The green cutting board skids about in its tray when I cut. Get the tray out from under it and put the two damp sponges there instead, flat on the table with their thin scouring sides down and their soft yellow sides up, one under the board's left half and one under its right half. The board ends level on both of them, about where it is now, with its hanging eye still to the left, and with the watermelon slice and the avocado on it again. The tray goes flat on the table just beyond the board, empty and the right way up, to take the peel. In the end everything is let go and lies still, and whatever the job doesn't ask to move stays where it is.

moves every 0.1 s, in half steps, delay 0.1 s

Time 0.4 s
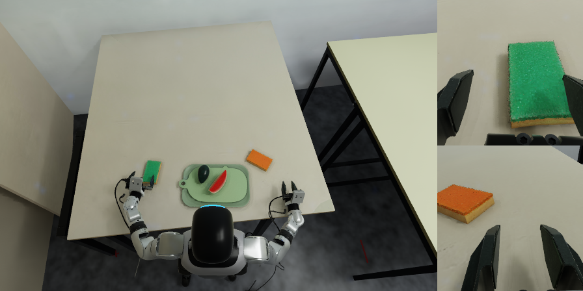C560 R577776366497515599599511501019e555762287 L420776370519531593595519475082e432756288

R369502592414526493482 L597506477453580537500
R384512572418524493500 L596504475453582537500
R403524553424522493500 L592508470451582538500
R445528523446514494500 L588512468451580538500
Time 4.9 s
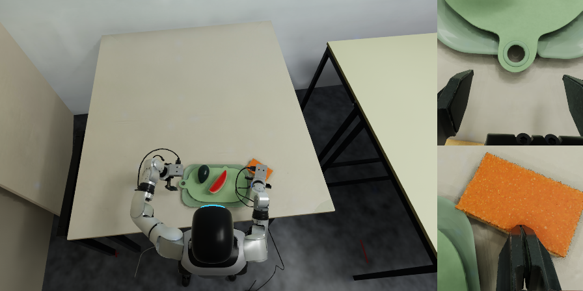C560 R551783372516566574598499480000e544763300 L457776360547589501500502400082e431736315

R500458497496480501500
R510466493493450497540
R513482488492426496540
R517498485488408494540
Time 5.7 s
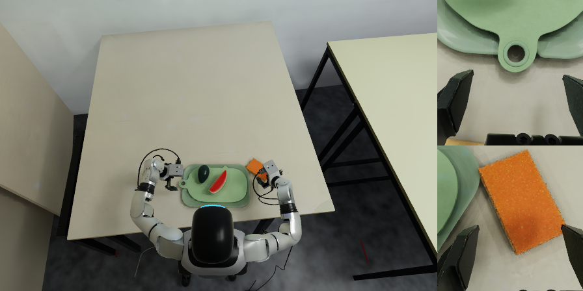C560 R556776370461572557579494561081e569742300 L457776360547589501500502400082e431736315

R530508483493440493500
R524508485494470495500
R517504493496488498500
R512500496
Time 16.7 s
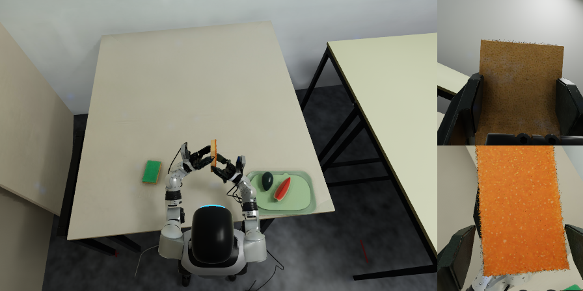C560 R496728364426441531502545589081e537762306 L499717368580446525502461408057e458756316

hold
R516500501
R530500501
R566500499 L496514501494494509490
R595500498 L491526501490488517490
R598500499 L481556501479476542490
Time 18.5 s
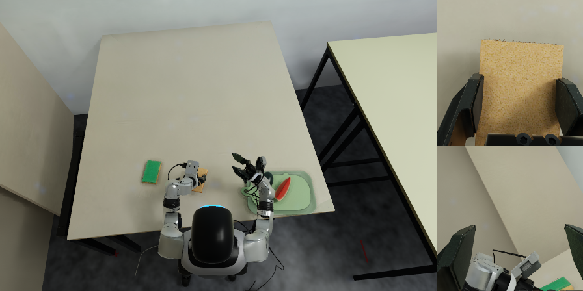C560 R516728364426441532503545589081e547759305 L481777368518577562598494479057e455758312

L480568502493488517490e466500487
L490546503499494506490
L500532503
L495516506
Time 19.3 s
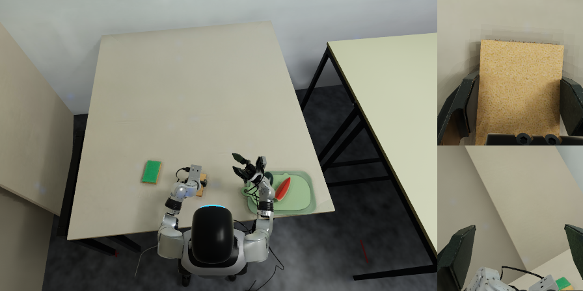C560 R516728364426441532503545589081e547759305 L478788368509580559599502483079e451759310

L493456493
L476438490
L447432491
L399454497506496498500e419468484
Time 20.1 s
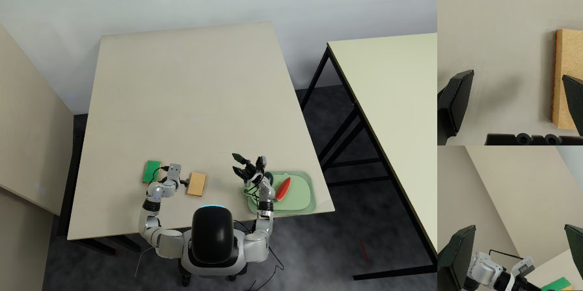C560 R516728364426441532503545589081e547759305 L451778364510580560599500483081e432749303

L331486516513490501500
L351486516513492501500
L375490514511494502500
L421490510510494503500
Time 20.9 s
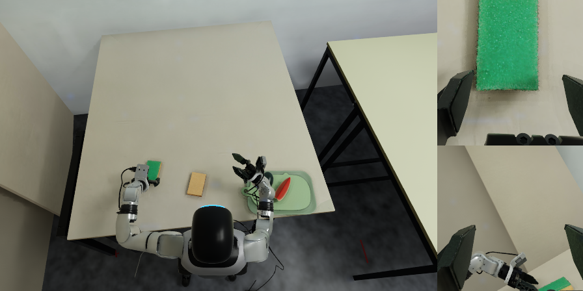C560 R516728364426441532503545589081e547759305 L425779366510576564599498486081e421738295

L480490502504496505500
L484488505504496505500
L488492504
L494494502
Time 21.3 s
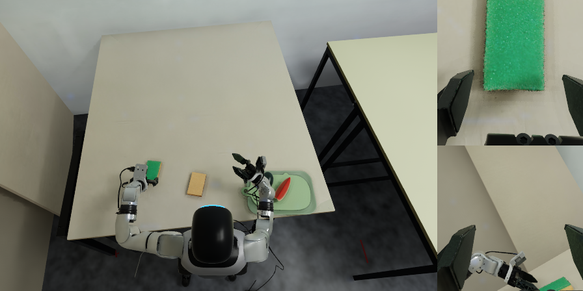C560 R516728364426441532503545589081e547759305 L423778366508576565599500488081e421738295

L496496501
hold
hold
hold
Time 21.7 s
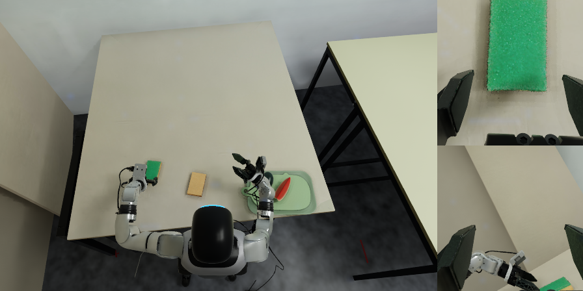C560 R516728364426441532503545589081e547759305 L422777366507575565599501488081e422738296

hold
L500510507
L501518514500498500500
L506536525500496500500
L508552529
L506554525
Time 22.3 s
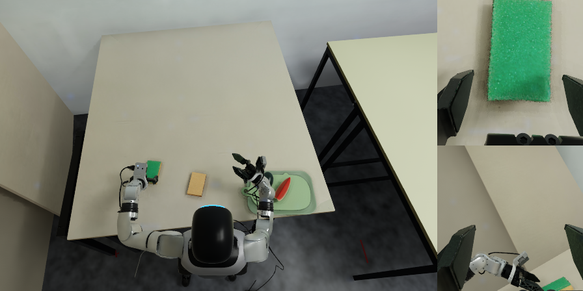C560 R516728364426441532503545589081e547759305 L422781371506575566600501491081e423740298

L502548516
L504534509
L506520505
L507510503499502498467
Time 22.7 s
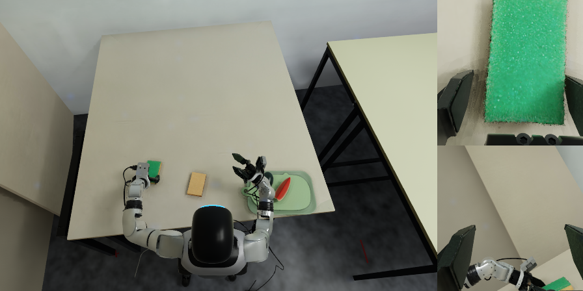C560 R516728364426441532503545589081e547759305 L421787373504575566600502492081e425742301

L508506501499502498467
L510506503499502498479
L511504502500502500491
L511504502500502500491
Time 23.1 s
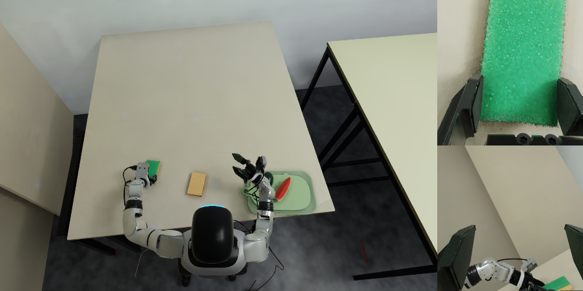C560 R516728364426441532503545589081e547759305 L422787373504575566600501492057e426742302

L510502500499502498491
L504504499
L504502499
L500488497
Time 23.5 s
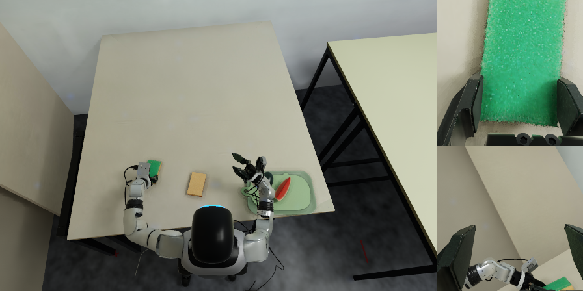C560 R516728364426441532503545589081e547759305 L422788373505575565600501491057e426742302

L501476494
R498498501 L506444491503502498490
L509418489507504493490
R494494502 L549402486517516473490
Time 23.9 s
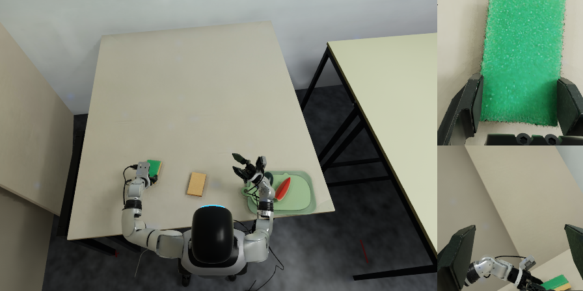C560 R516728364426441532503545589082e547759305 L423783372506576565599501490057e424741300

R492490503500498497500 L588400488526526451490
R488484504 L629396491538536433490
R488482504502496496500 L644386495545542423490
R488482504 L652382496552544418490
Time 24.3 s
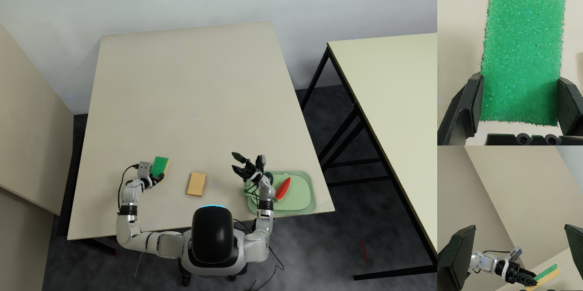C560 R515726365425442532504545589082e547758306 L442766368542556572591471470057e423741295

R485484503499496496500 L650384493551544416490
R486484505 L647386488549544418490
R487482502499496496500 L644390485547544419490
R490482503 L645392482547546419490
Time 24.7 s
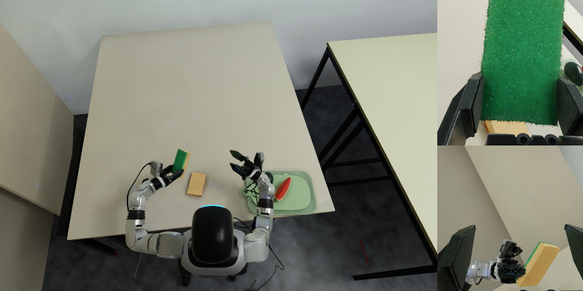C560 R513724366423444531504545589082e547757308 L468748368576504565557446438057e430751296

R488484501502496496500 L645400479544546421490
R490488500 L632412481542542428490
R493492500 L623426483538540436490
R496496501 L584454486526528457490
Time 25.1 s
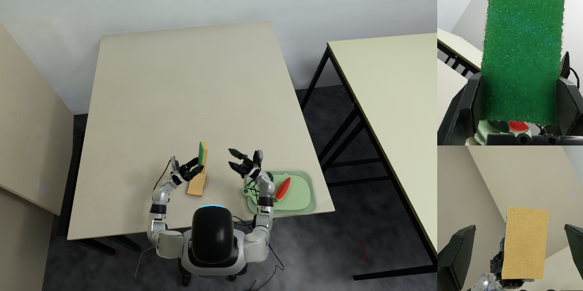C560 R512722366422445530503545589082e548756309 L493730365578451538510450414057e444759304

R497496500 L552476490515518477490
L523494494507506493490
L515496494505504496490
L511498495
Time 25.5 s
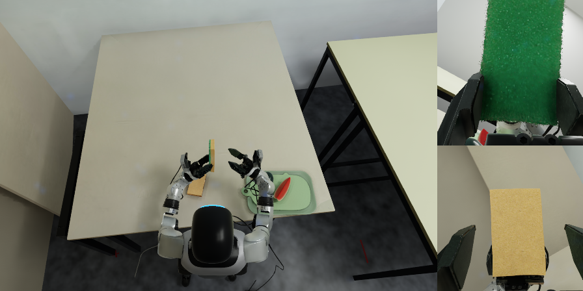C560 R512722366422446530503545589082e547756310 L498727364575441530501455411057e452760308

L508498494
L508496494
L508496494
L508496494
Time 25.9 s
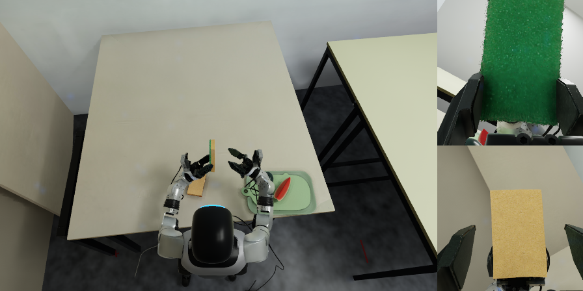C560 R512722366422446530503545589082e547756310 L499727364575441530500455411057e452760308

L505496496
L503496498
hold
hold
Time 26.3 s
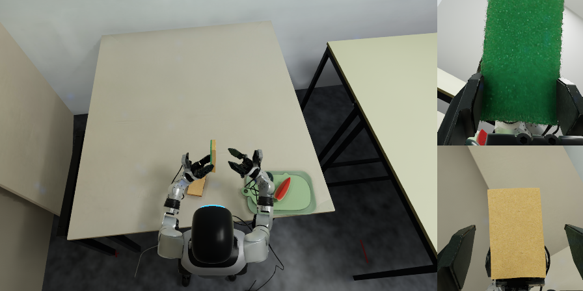C560 R512722366422445530503545589082e547756310 L499727364575441529499456410057e452760308

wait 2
R488494504502500499500
R476488505503498498500
R454480508508498497500
R439478512508498497500
R436484514505500496500
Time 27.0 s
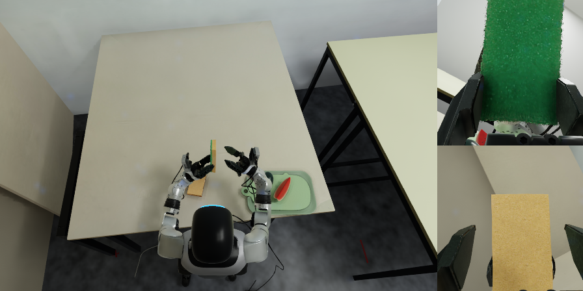C560 R505717367421444525500540592082e544755312 L499727364575441529499456410057e452760308

R441490513
R457498509
R470500507
R485502503502502496467
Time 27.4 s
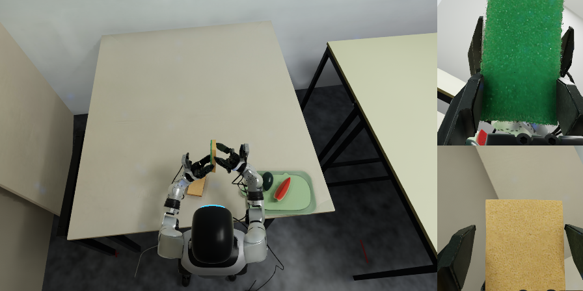C560 R498716368421445525501540591082e540754315 L499727364575441529499456410057e452760308

R490502503503500498467
R494504502502500499480
R496504501500500500493
R494504499500500497493
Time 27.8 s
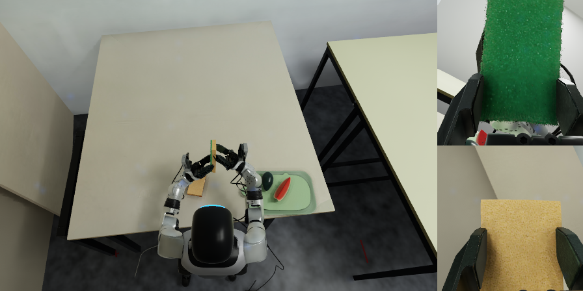C560 R497715369421445525501540592056e540754315 L499726363575440528499456410057e452760308

R494504499500500497493
R494504499
R496504501
hold
hold
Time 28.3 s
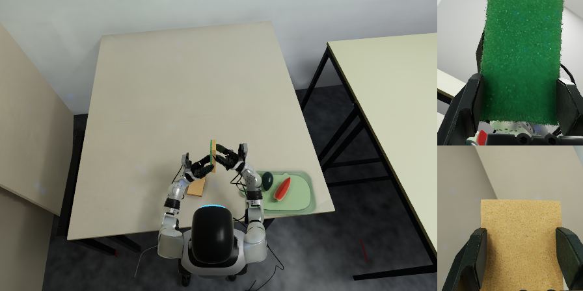C560 R497715369421445525502539592056e539754315 L499726363575440528499457410057e452760308

L500502500498500501526
L500502500498500501526
L498498497502500499517
R506496501 L496498498
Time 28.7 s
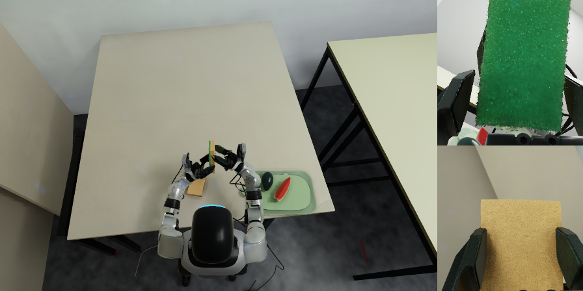C560 R496717368419447525502539592056e539754315 L500727364576442529500455411081e452760308

R506496501
R506496501
R504496499
R503498500 L484500502
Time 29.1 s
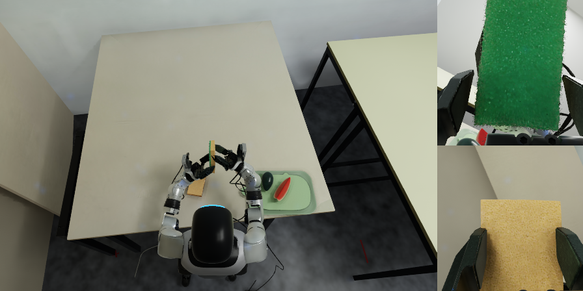C560 R496716369420446525502539592056e539754315 L499727364576441529500456410081e451760308

L470500502
R503512500494506492490 L432500502
R506526501490512483490 L404500503
R509558499476524460490 L399502504498500504500
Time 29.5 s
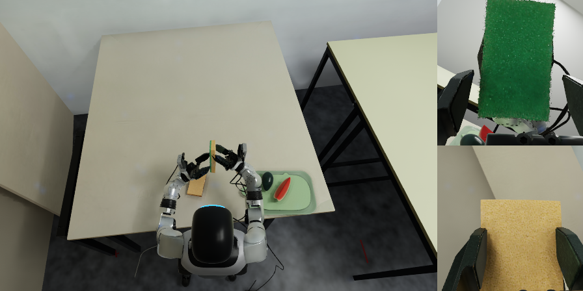C560 R497718369418450530507542590056e541755314 L490727364577443528501457410081e447758308

R512582499465534441490 L410502501500498507500
R515598497458540429490 L440508499501496519500
R515604497456542426490 L462510498504496526500
R518614497452544424490 L478516496506494535500
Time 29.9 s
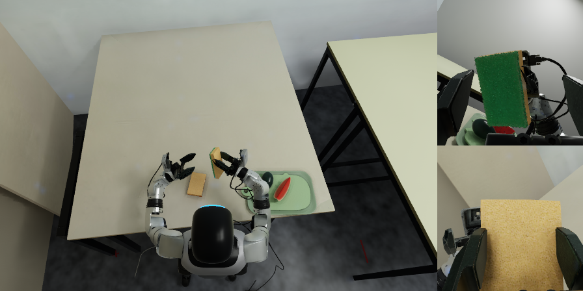C560 R500734369417494556545551573056e546757309 L479729363582450529506458410081e439754306

R522622496451546422490 L480518497506494540500
R526632496451546422490 L484516495506494540500
R527634493453544421490 L485518496506494540500
R530638493453544421490 L485518496506494540500
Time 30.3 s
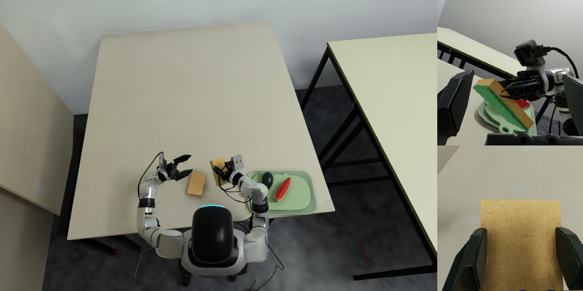C560 R504755369445546570583537541056e542758310 L476732362591470530518465408081e433750305

R531640492451544419490e453500510 L483520497506494540500
R530630493457538430490e478500504 L483518497506494540500
R519616492465530444490 L483518497506494540500
R508590494479518468490 L480516497506492540500
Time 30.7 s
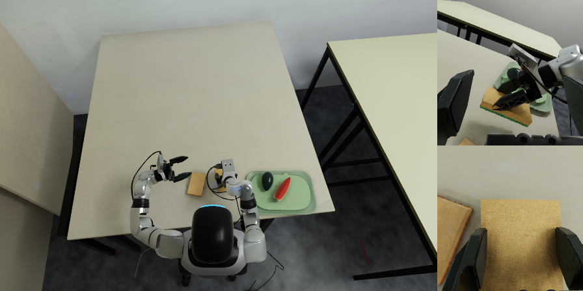C560 R508774368482575564598509517056e535758311 L474735361595489531527473407081e429746304

R508572497492510481490 L479516498506492540500
R507552500500504493490 L479518498506492540500
R504538499 L480518500506490540500
R503522500 L480518500506490540500
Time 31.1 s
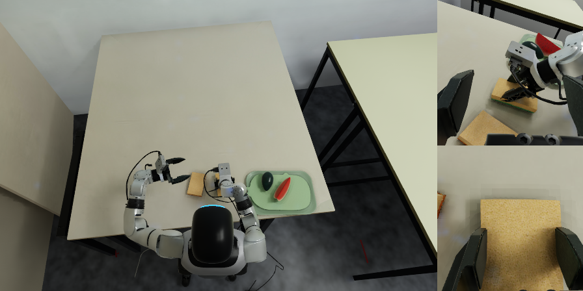C560 R508786367493580560599501511056e535759310 L471738360593513534535486407081e425740302

R502512499 L477516499506490540500
R503508498498502497527 L478514501506492535500
R503506498498502497527 L480512502506492528500
R503486493499502498518 L485506503503494518500
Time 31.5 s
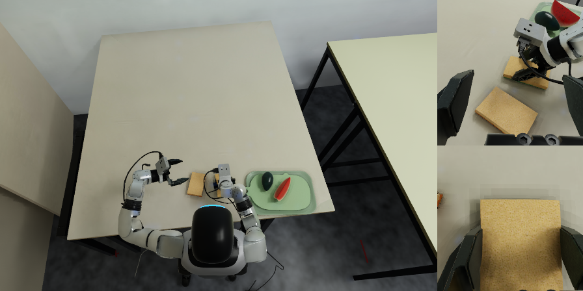C560 R508787367493580560599500511072e536760309 L469741359588530536539496408081e422737300

R503462490 L488500504501494509500
R515430477508490497500 L494500505501496504500
R533412464516478491500e531494502 L499500506
R571408444532456482460e593492482 L522514504498500511485
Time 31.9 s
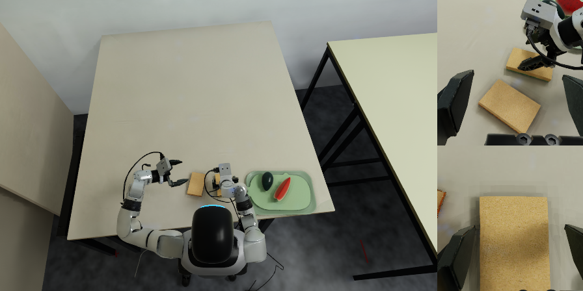C560 R512777365495578563599496514081e540759308 L469743358586535536539499408081e422736301

R592414429540440476460 L547526500497504517485
R598414417547428473467 L572542497495508524491
R601410417551424471486 L583554495493510527500
R617426430550436464495 L587560494491510531500
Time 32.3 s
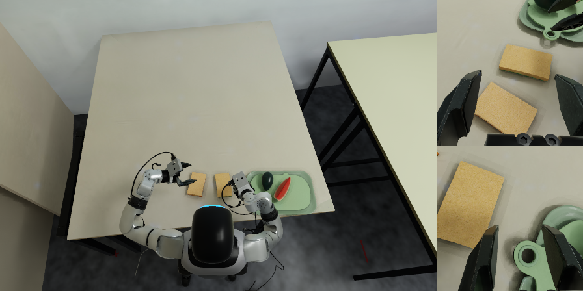C560 R531766351480566572587478545035e561751293 L481748357584545530532502405067e426736306

R626426439554434456500e586362257 L587564494492510533500
R620438448553428437500 L585566495492510533500
R613458462548438426500 L585566495492510533500
R634496470537462424500 L584566496490508534500
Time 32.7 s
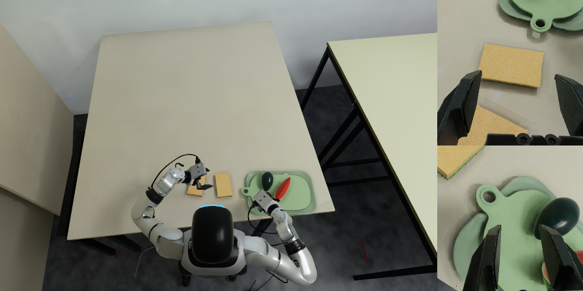C560 R552762340470556577563451560035e573736262 L499757355577560519521503402067e435737317

R641524460523474426500 L580566499491506536500
R644540450516478429500 L580564501493506535500
R645546445511480430500 L580564501493508535500
R641550442509482434500 L578562505493508532500
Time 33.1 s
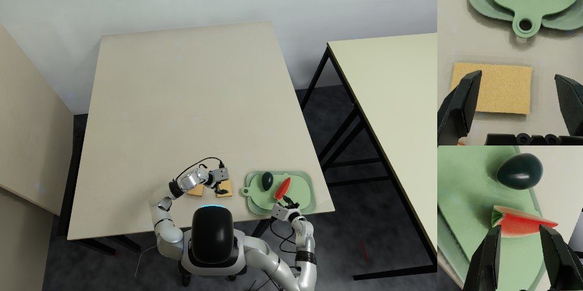C560 R576766334481555581528423558035e570736256 L517767352566575509511502401067e452737327

R637550440509484437500 L575560508495506534500
R606540448505488452500 L554546510496502525500
R578534454498494467500 L534532513498500518500
R543520467495498484500 L509516516501496509500
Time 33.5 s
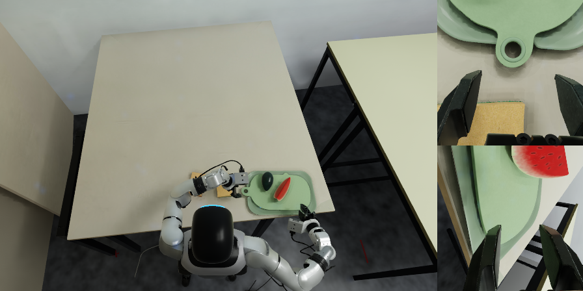C560 R593772328489553584498415553035e571738260 L528776351553584503505500400067e467734330

R525508480496502491500 L502504513
R513500488 L498496511
R513498491 L500496510
R511498492 L500496510
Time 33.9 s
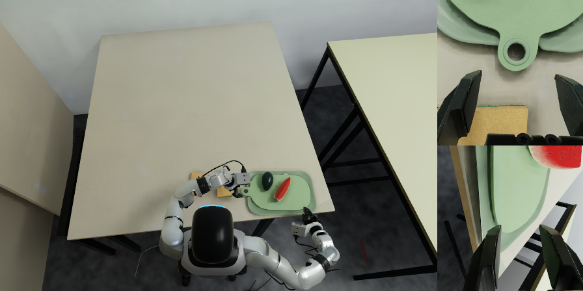C560 R595773326490554583495416554035e572738261 L529777351552585503505500400067e470734330

R511498492 L500496510
R510498493 L500496507
R506500495 L502494506
R505500496 L502494503
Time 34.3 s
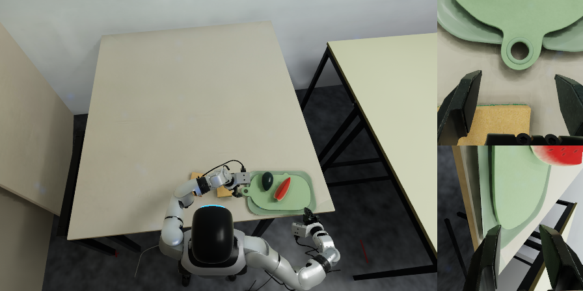C560 R596773325492555583495416554035e572738261 L528777352552585504506501400067e470734330

hold
hold
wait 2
R504500502 L506508498499500498500
R505498504 L512518499499500496500
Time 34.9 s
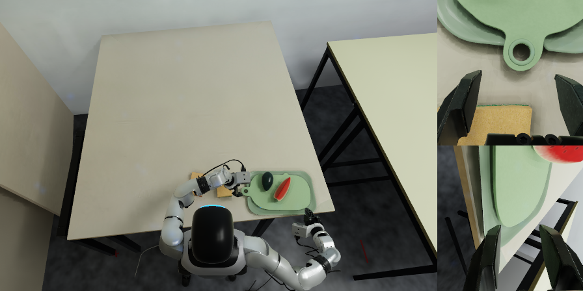C560 R597773325492555583495416555035e572738261 L529777352552585504507501400067e470734330

R505500504 L520534500500500493500
R502502503 L524544500501500492500
L522546499
L519542499
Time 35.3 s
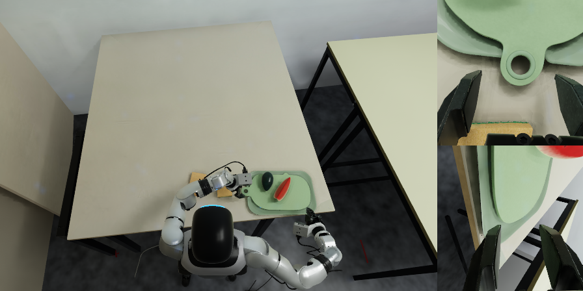C560 R598773326493555583495417555035e573737262 L533782352556582504507501400067e472737328

L510534500
L506526501
L500518500
L496518498
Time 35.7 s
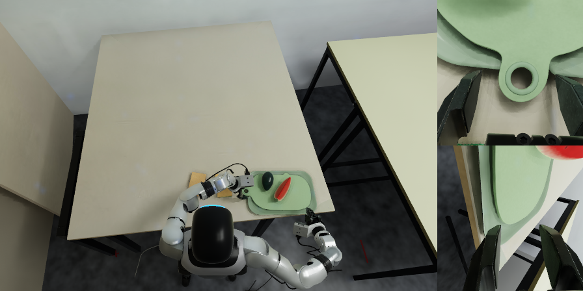C560 R598773326492555583495417555035e573737262 L535785353557582505507502400067e475739327

L496514495
L498508497
L498506497498500501460
L498506497498502501460
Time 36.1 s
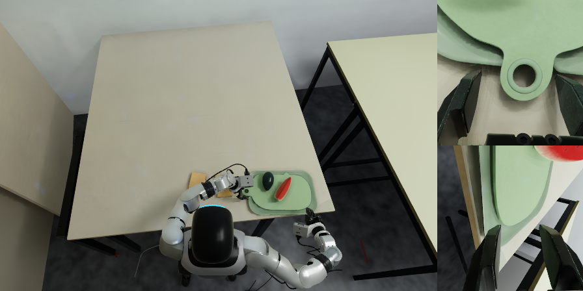C560 R598773326492555583495417555035e573737262 L535786352557582505507501400053e475739327

L498506497497500500460
L498504497500500500460
L498504497500500500460
L499504496498500501460
